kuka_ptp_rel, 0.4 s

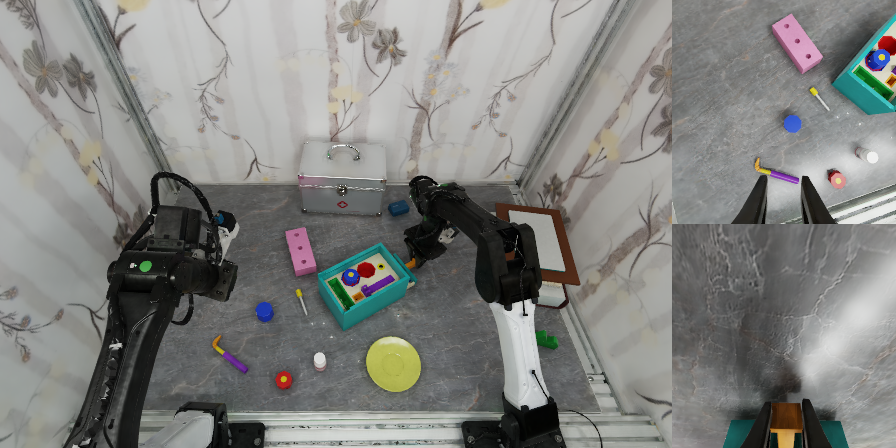R joints 14 137 116 -69 -7 74, 432 -169 26, -7 11 -99, -86 -50 0, 23. L joints -4 62 74 -71 10 12, 243 267 263, 49 -17 -85, -33 -94 0, 25. Camera -127 59 881, 63 -1 -78, -1 -100 0

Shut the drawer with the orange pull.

R: PTP_REL {A1 2.25, A2 -1.28, A3 -2.08, A4 1.09, A5 -0.08, A6 2.25}
R: GRIP(0.0)
L: GRIP(25.1)
